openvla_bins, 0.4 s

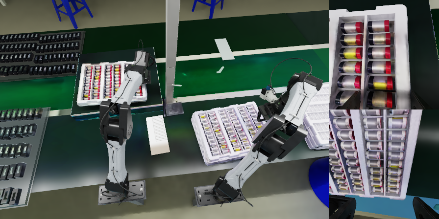R 467 40 818, -9 53 84, 98 -12 18, 80. L -138 -167 968, -19 -8 98, 98 -3 18, 66. Camera 897, 0 -51 -86

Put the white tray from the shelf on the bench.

128 128 128 128 128 128 224 124 161 111 126 130 125 70
